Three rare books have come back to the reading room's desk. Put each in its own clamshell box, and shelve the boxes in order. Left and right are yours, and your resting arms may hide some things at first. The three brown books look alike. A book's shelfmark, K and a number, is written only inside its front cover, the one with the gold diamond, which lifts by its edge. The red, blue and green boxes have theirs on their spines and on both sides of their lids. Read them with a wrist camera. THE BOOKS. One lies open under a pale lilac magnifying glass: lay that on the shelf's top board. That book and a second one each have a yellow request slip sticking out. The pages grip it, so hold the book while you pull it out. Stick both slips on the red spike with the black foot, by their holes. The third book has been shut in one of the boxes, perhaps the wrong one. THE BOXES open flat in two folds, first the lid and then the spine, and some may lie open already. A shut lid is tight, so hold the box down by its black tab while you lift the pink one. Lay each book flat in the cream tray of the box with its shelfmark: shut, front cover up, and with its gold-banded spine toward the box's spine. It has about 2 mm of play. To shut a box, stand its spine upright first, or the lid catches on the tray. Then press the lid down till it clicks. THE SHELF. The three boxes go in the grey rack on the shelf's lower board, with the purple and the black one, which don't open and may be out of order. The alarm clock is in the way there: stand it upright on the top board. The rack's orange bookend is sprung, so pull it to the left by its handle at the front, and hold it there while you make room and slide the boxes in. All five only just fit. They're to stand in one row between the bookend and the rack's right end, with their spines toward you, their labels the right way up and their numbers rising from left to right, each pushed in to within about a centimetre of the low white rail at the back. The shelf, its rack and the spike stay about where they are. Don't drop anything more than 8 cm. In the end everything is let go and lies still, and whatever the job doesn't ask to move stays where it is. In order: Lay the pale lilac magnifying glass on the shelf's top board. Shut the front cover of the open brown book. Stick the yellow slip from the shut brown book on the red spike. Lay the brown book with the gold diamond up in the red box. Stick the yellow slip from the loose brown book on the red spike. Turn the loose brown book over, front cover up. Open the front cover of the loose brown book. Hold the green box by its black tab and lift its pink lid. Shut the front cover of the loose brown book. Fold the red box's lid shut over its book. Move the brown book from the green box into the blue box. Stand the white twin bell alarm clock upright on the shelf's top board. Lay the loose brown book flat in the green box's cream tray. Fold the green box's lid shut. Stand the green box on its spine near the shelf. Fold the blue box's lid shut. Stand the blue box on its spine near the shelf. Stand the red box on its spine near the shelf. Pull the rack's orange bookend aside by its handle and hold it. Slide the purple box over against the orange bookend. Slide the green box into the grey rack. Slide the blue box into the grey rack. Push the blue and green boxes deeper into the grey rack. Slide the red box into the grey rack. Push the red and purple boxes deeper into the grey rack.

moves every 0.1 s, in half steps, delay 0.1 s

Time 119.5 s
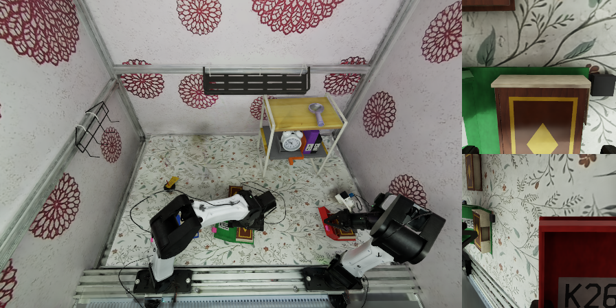C550 R599700324428566523568574501003 L517706325499599513599502486084

R491474507502504514498 L496500497
R493478507502506512498 L496500497
R493484505500504510498 L496502497
R496490501499504508498
R498494502
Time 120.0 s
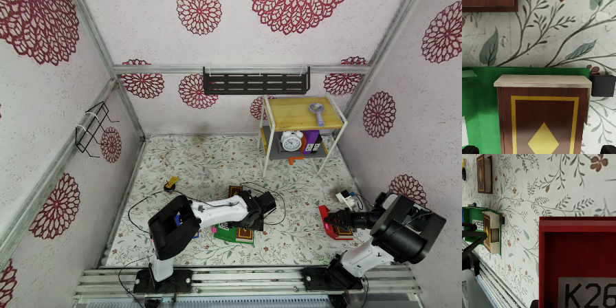C550 R598698325425562525564577501003 L516706325500599515599502487084

hold
hold
hold
hold
hold
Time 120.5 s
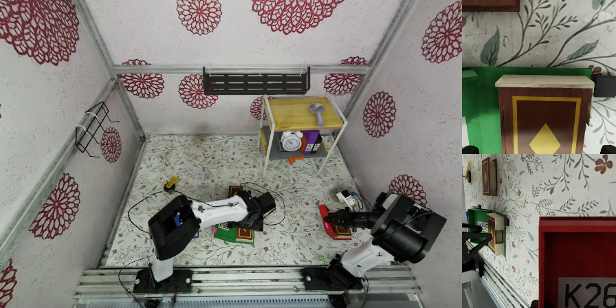C550 R598697325425561525563578500003 L516706325500599515599502487084

hold
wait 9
R502506498499500496528 L506516501500502498500
R507512497495500493528 L513532504501502494500
R512516498493500472528 L512542502
R516520501492500450510 L512548502
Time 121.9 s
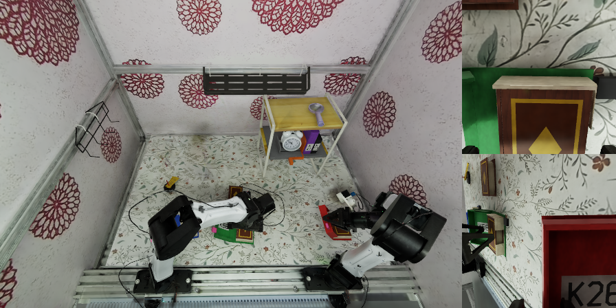C550 R598698325426562524563577496034 L516709325501599516599501487084

R522518504494500428515 L508548499498502500500
R524518504494502416510 L506548499
R528524505493506412512 L502542498
R531528507495512410507 L499534496495500505500
R531528511499514409507 L498524498495500505500
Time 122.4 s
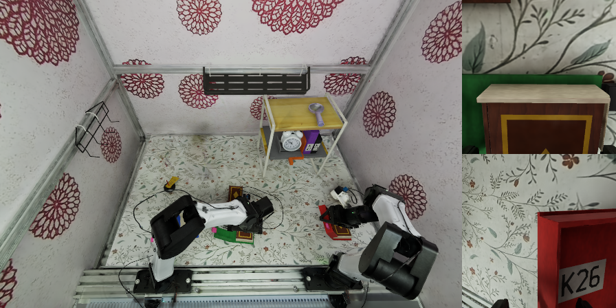C550 R597697324461590518592539501055 L516713325502599516599500487084

R532526516506514408500 L500522498495502505500
R535522518510508418500 L500520498
R541516519512504429500 L502520498
R560506518512502453500 L502520498497500504472
R570494520512498476500 L502516498498500502472
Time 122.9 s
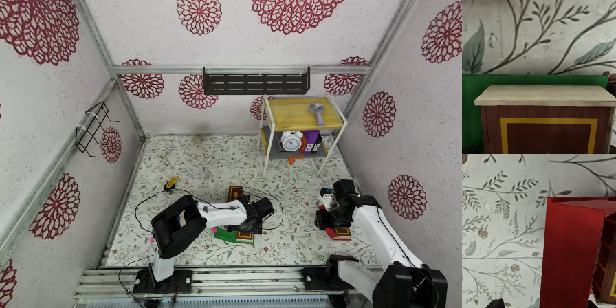C550 R596701322499599515600500506058 L516715324501599515599501487078

R580482520513498486500 L506506501498500500484
R580474522514494490500 L504502499498502500492
R574466531516488491500 L501502496498502502492
R571466534516484491500 L497502495495500503492
R571480534516484501500 L493480493495500505490
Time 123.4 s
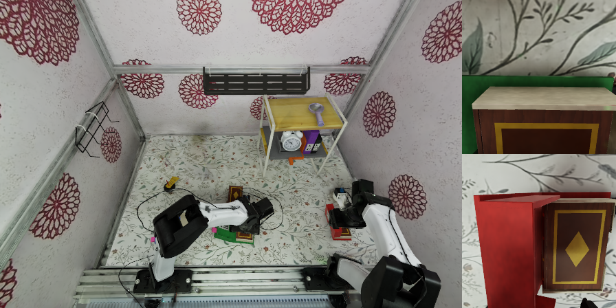C550 R612698322506599516600494500058 L516715324500599515599502487066

R575494535516486511500 L490456490495500507490
R576512533518488513500 L491432492495500505490
R575522535518486511500 L495414495
R569532536519486505500 L499400496
R571538538518488499500 L499394496499502496490
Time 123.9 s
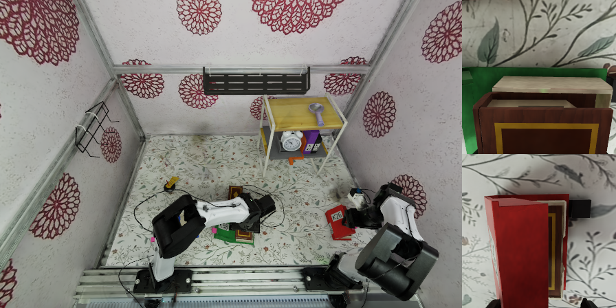C550 R625702323493599515600508498058 L515707324497599513599505487066

R561542535517490493500 L477406494497500495490
R553542533516492489500 L451420490494498497490
R536540526514494488500 L401440487490494498490
R520542516510496491500 L364456491488488498490
R512530510509496493500 L334476488486486502490
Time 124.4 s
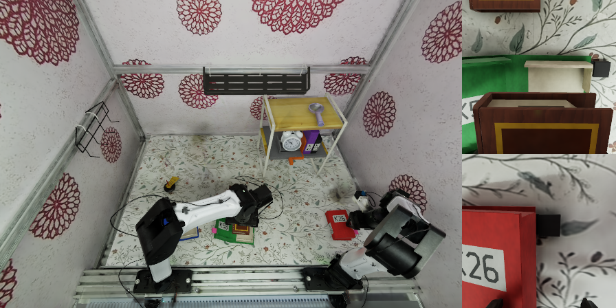C550 R631710324491598517600509500058 L509694324500599512599502489066

R512516512509498493500 L336486488486486500490
R514508515509498493500 L346504488486490498490
R514508513509496493500 L349518491487492496490
R514508513509496493500 L355532492489492496490
R512508512507496493500 L363538495490494496490
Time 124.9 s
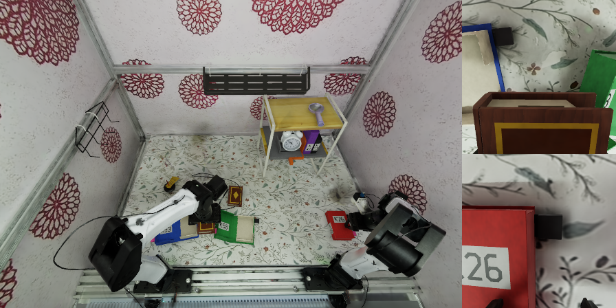C550 R631712324490598518600510500058 L471696324497600503600502508066

R512508510507498493500 L395542498495496495490
R510506510505498493500 L422544505501498494490
R510506510505498493500 L461548502501502494490
R510506510505498493500 L486548498501504496490
R512506510505498493500 L502530500503504494490
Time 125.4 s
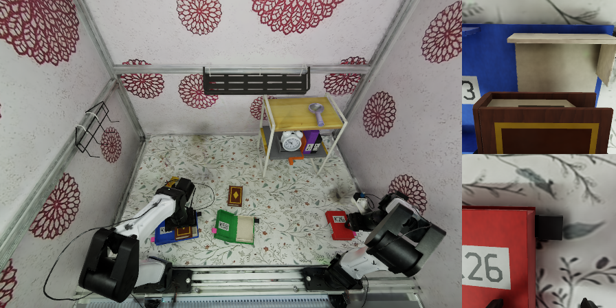C550 R631712324490598518600510500058 L454705322497600497599504515066

R512506510505498493500 L505516505
R512506510505498493500 L507504507
R512506510505498493500 L505500505
R510506510505498493500 L504500501
R510506510505498493500
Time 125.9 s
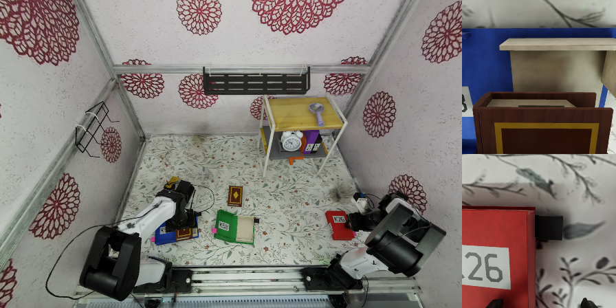C550 R631712324490598518600510500058 L454708322498600499599502514066

R510506510505498493500
R513506508505500493500
R513506508505500493500
R512506510505498493500
R510506510505498493500
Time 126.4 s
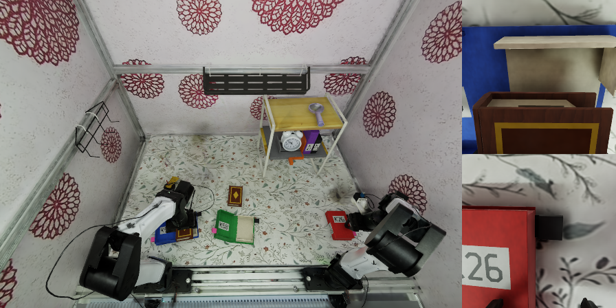C550 R631712324490598518600510500058 L454708322499600498599501513066

R510506510505498493500
R506482503503500494500 L504502513
R500458498500500498500 L508506526502498500490
R504432513508496489500 L508506536
R507410530516494478500 L507504542502500500490
R487396563536480457495 L504498547
R461394585548468441495 L500496547504498501490
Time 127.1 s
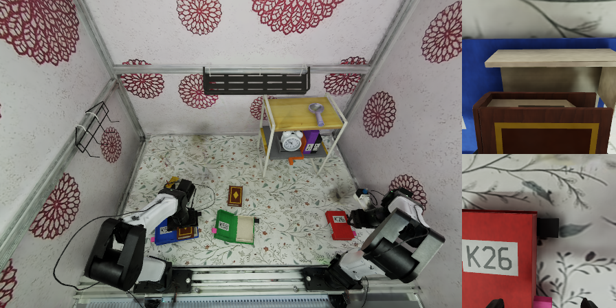C550 R630702328497597525600502505057 L455710326499600497599501514066

R441392599558460433492 L500496535
R436396603563460429494 L502496525
R439392609567460428491 L501494516
R440384614571460427494 L502494514
R440374618577462426491 L502494514
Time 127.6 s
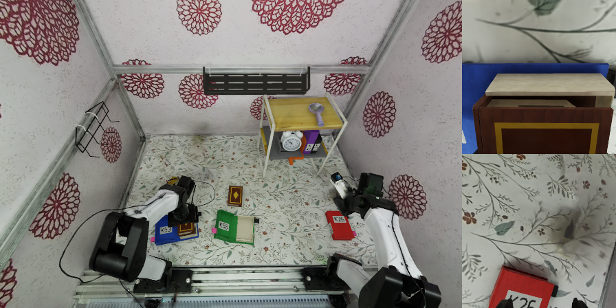C550 R611685345515578560583457535043 L455710328499600497599501514066

R435362619581460427493 L502496514
R429354618585458427490 L500496510
R426344615589458428494 L499498506
R418340612591454430491
R409340606593452433494
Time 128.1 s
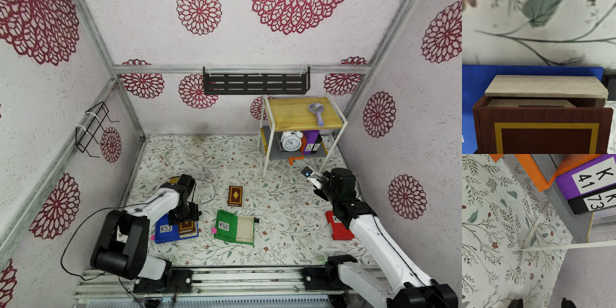C550 R594671362512546588547419536030 L455709330499600498599501514066

R410342598590452436491
R408344590590452438494
R422362578575460452494
R433372570565466464500
R457384564552480482500
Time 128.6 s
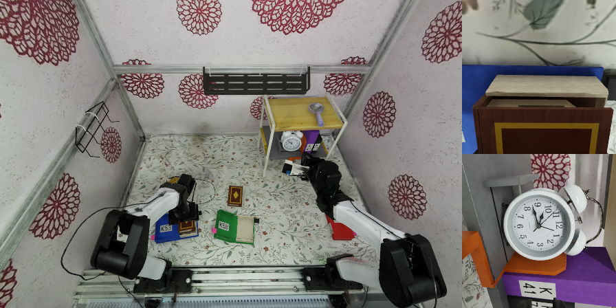C550 R578661382490513599502401513017 L455709330499600499599502514066

R474400558539490495500
R488420536530498501500
R495432519524500502500
R497436506524500504500
R499436504524502504500
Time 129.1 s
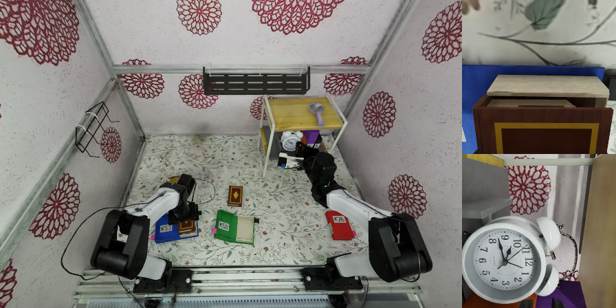C550 R574656389485506599497400506017 L455709330498600498599502514066

R497438504521502506500
R499440504521502506500
R501446504519502505500
R502458502515502505500
R502476500508502503500
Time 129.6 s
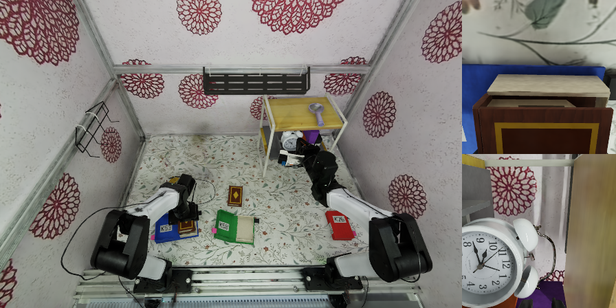C550 R574650390484498599499400497017 L455709330498600498599502514066

R502488500
hold
hold
hold
hold
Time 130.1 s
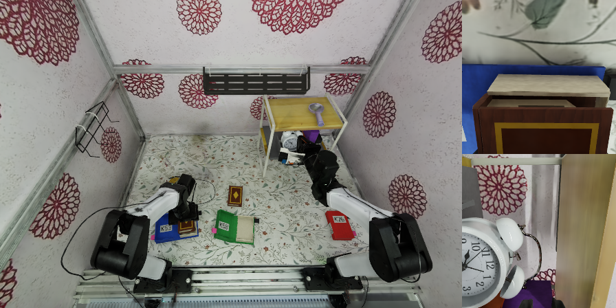C550 R574648390485496599499400496017 L455709330498600498599502514066

hold
hold
R495502515 L501510508502500498490
R490500535 L499520516504500499490
R485504550 L499526520510498500490
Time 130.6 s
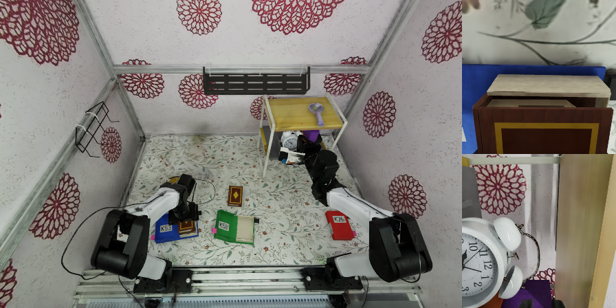C550 R574647391486495599500400495017 L455710330498600498599502514066

R484516560 L499530520514498500490
R487522553 L498528510524496502490
R490518545 L497526504532496505490
R494514535 L497518495524496504490
R497512532 L498514489511496504490
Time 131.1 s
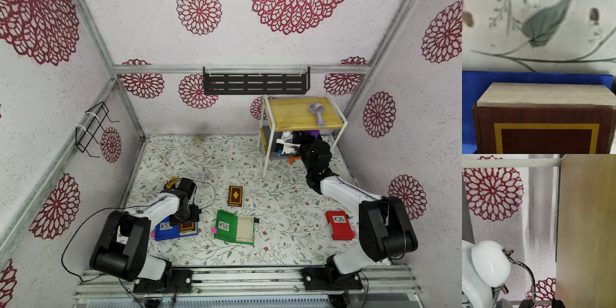C550 R571647401485495599500400495017 L455714331497599510599501514066

R497514532 L497510491504496501516
R499516532 L499506496502496500516
R500518524 L507504497502494500512
R502520514 L512504500502494500500
R503516509 L518504501
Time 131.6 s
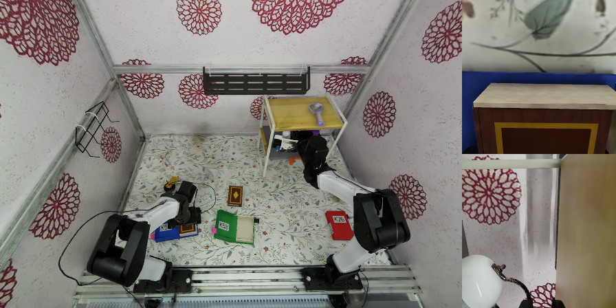C550 R570646405485495599500400495017 L455715330497599510599502515080

R503516507 L519504505502496500500
R503516507 L512502502502498500500
R503516507 L507502497500498502500
R501516506 L501480492
R499512504 L498456489498498502500
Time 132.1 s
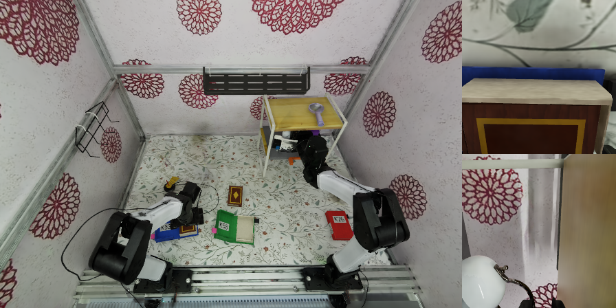C550 R570648406485496599500400496017 L457715330495600508599503514080

R500504502 L497432493
L496420497502496500500
L517428509502498500500
L535440518500500500500
L573452539500506500500
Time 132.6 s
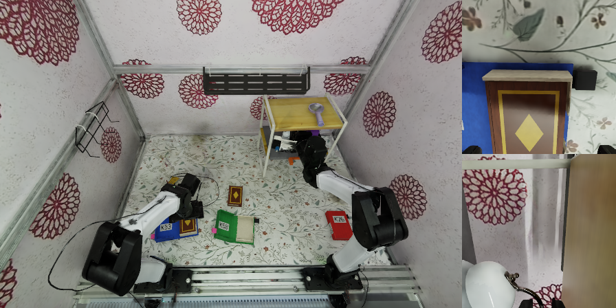C550 R570649406485497599500400497017 L460701333497599512599502513080

L598462555500510502500
L615474564500514502500
L618480571502514500500
L616494570502514500500
L616506572502516502500
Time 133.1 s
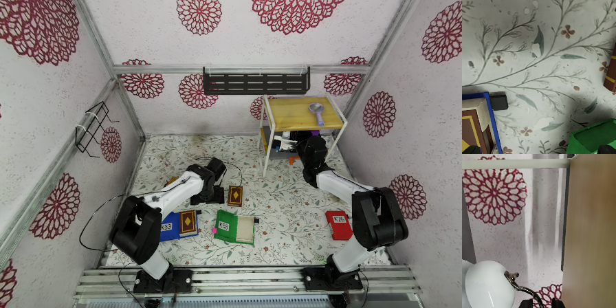C550 R570649406485497599500400497017 L484694348499599513600501500080

L614520570502516502500
L612528570504516501500
L590536556504512501500
L571542547506510499500
L537550522502506502500
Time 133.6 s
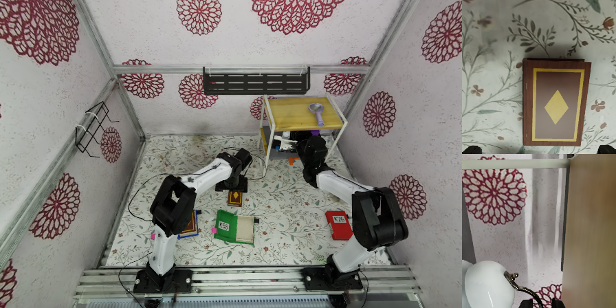C550 R570649406485497599500400497017 L505700361501599514599500490080

L515554509
L505538505
L504526503
L502518500
L500518498
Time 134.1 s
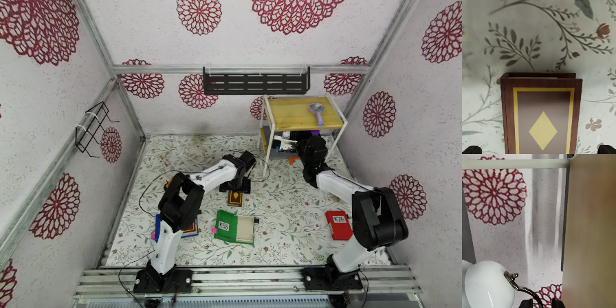C550 R570649406485497599500400497017 L507704363501599514599501489080

L498516498
L500510498
L500506500
hold
hold
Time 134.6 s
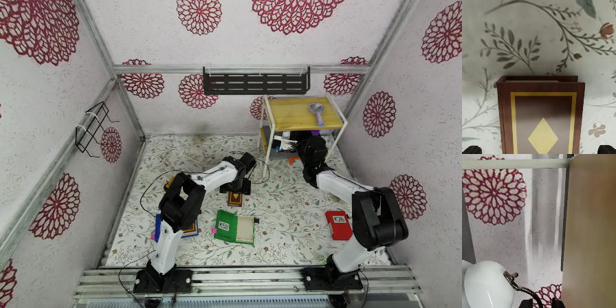C550 R570649406485497599500400497017 L507706363500599515599501488080

hold
R500500500500500498484 L504516503500498500500
R500502500500500498484 L507532507502498498500
R500502500500500500495 L507544505
R496510499 L506546503
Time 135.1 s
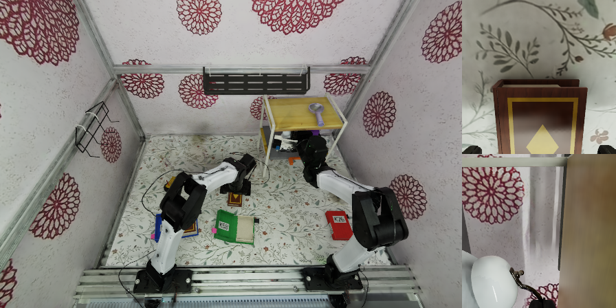C550 R571648406485496599499400496004 L507711363500599514599502488080

R498502488 L504536503
R502496476 L503526505502498498500
R503492456498500500497 L503514505
R507490436 L504506503
R507488420498502502497
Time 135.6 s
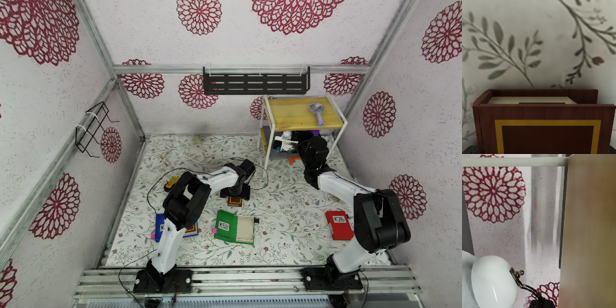C550 R571648404485497599498400497004 L507716362500599514599502488080

R506486414
R503482411498502502497 L502502500500498500476
R505480412 L500502500500498500476
R506470418498504500497 L497502495498498502487
R507462424496504499497 L493502493496498501492
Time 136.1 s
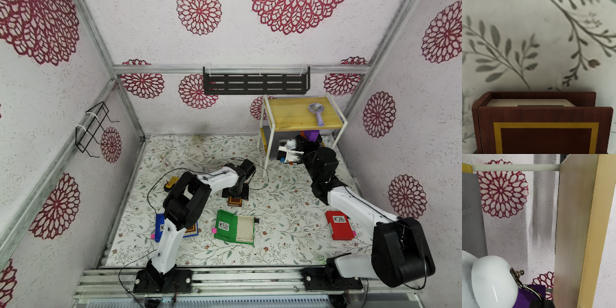C550 R572645388485499599498400499004 L508716362500599515599502488066

R503438448494504499497 L491482490493498503492
R500420465494502499497 L490460488493498505491
R497398483 L491436490493498503490
R496382485 L495416493
R497380483 L504406478499496496490
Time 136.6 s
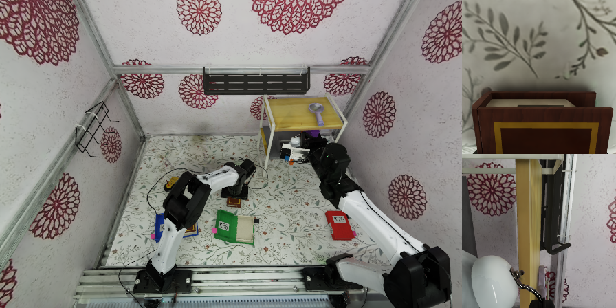C550 R571631381484501599497400501004 L506714361497599512599504488066

R497384483 L509400459497494493490
R494386489500502502497 L516398416493494493490
R492392499500502502497 L524398384491496492490
R491422529500502502497 L528422361488496490490
R491444553502500502497 L523446350485496491490
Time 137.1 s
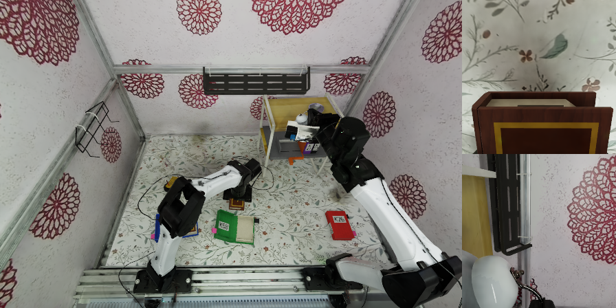C550 R569603380484496599499400496004 L510702349497600509599504487066

R492478574 L520478357485494493490
R492496582502500502497 L520496368485494493490
R498502583 L517510399489494492490
R497492579506500503497 L518516428494496489490
R498476569510500504497 L512516464498494489490
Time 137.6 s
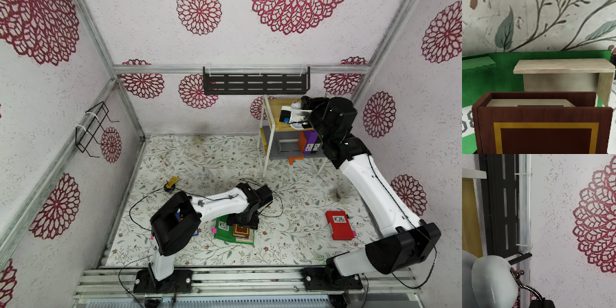C550 R567605396485501599497400501004 L513705322494600500598506483066

R499466557513500504497 L507516485500496490490
R501462529513500504497 L509500497500496490490
R500462510513500504497 L510490502500496490490
R500462498513500504497 L510484502499496492490
R501462496513500504497 L510484502499496492490
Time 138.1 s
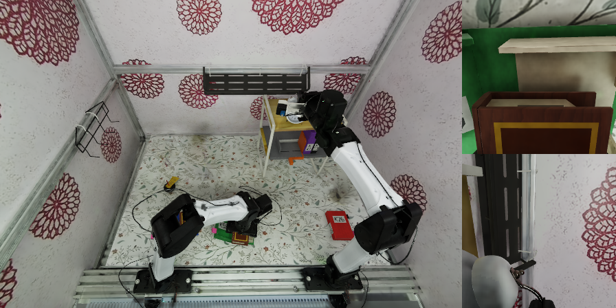C550 R567606406485502599497400502004 L512710319494600499598506483066

R501464496513500504497 L510484502499496492490
R501464496511500504497 L510484502499496492490
R501468496511500504497 L510484502499496492490
R501474496508500503497 L504484501499498494490
R501488496 L500486500
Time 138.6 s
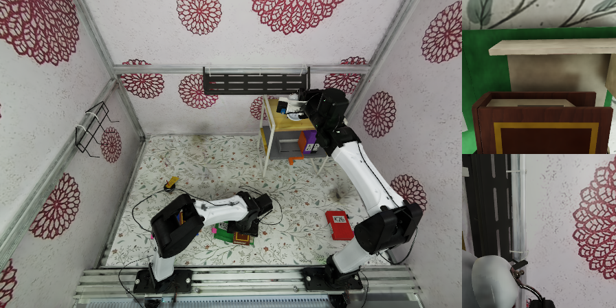C550 R567603406485498599498400497004 L513710319497600499599503484066

R500496498 L500488502
L498494500
hold
hold
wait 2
R500506498502500500497 L503504507
